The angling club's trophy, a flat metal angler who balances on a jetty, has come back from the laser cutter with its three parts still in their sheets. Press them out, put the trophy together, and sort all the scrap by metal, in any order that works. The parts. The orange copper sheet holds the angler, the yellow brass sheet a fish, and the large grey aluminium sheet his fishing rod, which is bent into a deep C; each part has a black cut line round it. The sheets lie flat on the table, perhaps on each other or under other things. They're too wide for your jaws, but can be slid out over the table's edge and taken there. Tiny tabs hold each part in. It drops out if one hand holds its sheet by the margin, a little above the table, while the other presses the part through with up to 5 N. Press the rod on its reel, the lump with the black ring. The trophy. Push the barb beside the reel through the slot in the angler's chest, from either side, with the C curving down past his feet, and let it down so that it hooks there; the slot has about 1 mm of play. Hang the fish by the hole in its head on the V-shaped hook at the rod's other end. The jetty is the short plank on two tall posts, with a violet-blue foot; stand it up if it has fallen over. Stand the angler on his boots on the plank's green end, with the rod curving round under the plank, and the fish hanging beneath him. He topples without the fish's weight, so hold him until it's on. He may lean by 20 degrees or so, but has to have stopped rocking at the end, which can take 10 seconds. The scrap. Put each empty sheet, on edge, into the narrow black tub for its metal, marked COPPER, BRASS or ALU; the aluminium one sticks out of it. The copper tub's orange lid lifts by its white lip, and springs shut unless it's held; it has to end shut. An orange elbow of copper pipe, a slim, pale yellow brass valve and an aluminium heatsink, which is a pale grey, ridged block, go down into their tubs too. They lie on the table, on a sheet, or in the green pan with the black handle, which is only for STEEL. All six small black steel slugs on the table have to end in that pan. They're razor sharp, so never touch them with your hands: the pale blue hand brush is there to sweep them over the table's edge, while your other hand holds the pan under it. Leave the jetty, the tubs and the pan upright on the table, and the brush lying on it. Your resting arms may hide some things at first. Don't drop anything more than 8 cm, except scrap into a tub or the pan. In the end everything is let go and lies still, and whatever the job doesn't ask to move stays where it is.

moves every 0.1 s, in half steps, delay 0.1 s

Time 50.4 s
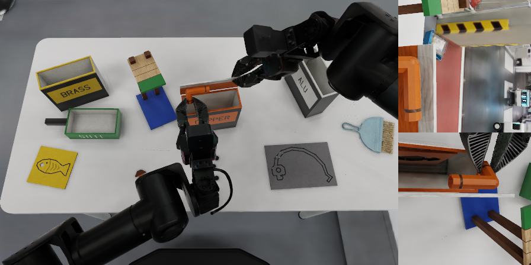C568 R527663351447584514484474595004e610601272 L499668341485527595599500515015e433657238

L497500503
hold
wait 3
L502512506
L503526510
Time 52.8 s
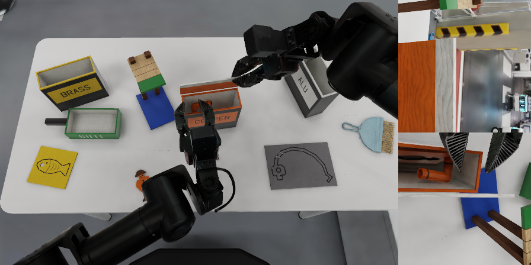C568 R527663351447584514485474595004e610601272 L500673342483526595599500517036e436658236

L434486472475506513518
L395508484471506519514e440490472
L388534488467510520506e440488467
R500502494513500502497 L374550484464510520500
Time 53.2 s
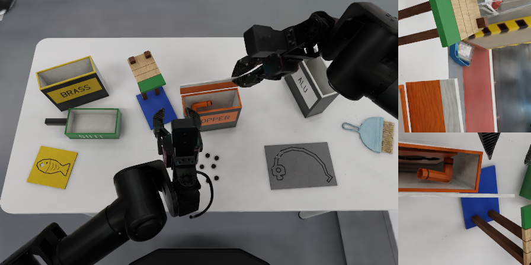C568 R527663351447584514485474595004e611601271 L486674336486543589599513509054e425655233

R502506487525500505497 L375546485466512518500
R503510476538500507497 L375546482465512514500
R505512472546500508497 L377546481464512510500e431460490
R504516468545498507497 L374544481465510506500e434456487
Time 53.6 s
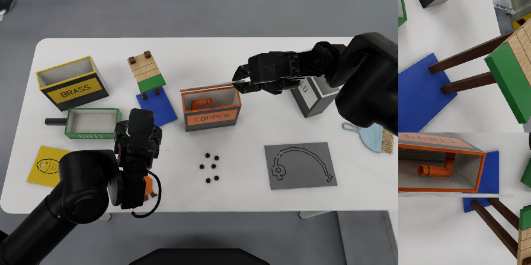C568 R527664349444576533487453587004e618603263 L462686331489565575597524493055e409648231

R501520467545498507497 L373548476464508504500
R501524470546500508497 L367546476464506501500
R501528470546500508497 L371542478465504496500
R501530473545498507497 L368538483468498493500
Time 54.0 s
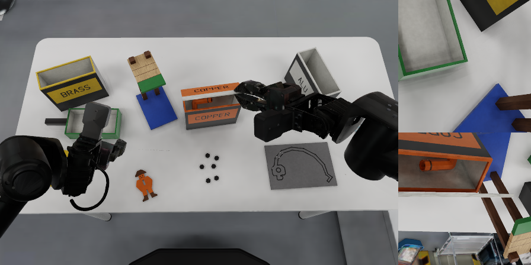C568 R528667344441557557490425565004e626606250 L438698324495584554596519478055e395636229

R501530473543498508497 L368538486471496490500
R502534477543500508497 L370536495474492488500
R503536482546500508497 L371532502478488487500
R501538486546500508497e478558487 L402524504487490490500e480460514
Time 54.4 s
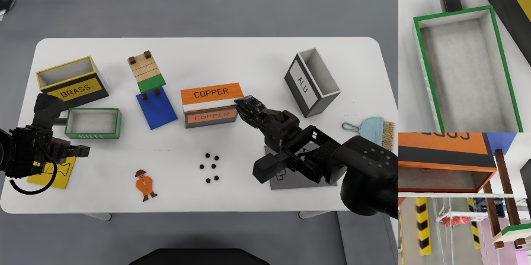C568 R529672341438530572495406534004e627612244 L413707322504593535597505478055e387625231

R501538489545500507497e471566490 L424516504492492496500
R501534492536500506497 L466508503
R500528494528500505497 L487500503
R500520494513500502521
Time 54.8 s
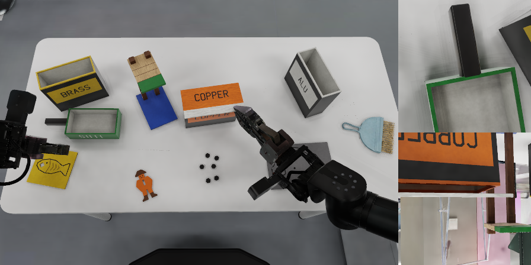C568 R529677339436503577500400504004e622622242 L401710322505595530598500482055e384620233

R499512496503500500521
R500506497500500500517
R500506497500500500506
R502506496
